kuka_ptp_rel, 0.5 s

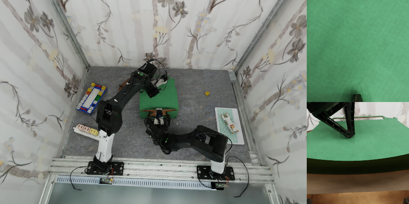R joints 67 110 48 40 62 23, 302 22 111, 98 5 -19, 4 -100 -4, 94. L joints -28 121 114 -58 13 27, 428 43 140, 23 -36 -91, -85 -53 -1, 0. Camera -122 33 974, 50 2 -86, 4 -100 0

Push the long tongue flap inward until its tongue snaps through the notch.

R: PTP_REL {A1 8.18, A2 -4.54, A3 -2.93, A4 -13.13, A5 6.72, A6 11.53}
R: GRIP(93.8)
L: PTP_REL {A1 -0.08, A2 0.08, A3 0.20, A4 -0.19, A5 -0.23, A6 -0.17}
